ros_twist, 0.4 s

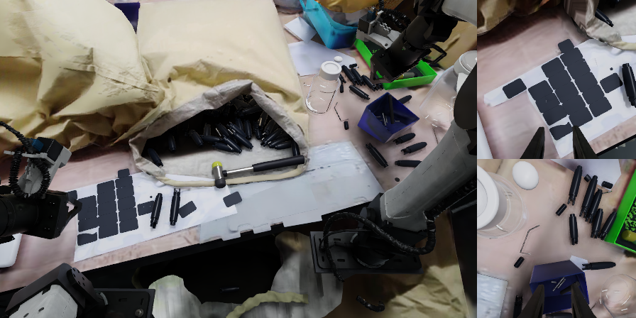R 344 -412 137, 36 -7 -93, 36 -91 20, 27. L 171 278 97, 47 -19 -86, -38 -92 0, 28. Camera -83 16 553, 53 -12 -84, -20 -98 1

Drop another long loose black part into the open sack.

right_twist: {linear: {x: 0.067, y: -0.093, z: -0.023}, angular: {x: -0.02, y: -0.04, z: -0.22}}
right_gripper: {position: 0.026}
left_twist: {linear: {x: 0.000, y: 0.000, z: 0.000}, angular: {x: 0.00, y: 0.00, z: 0.00}}
left_gripper: {position: 0.029}
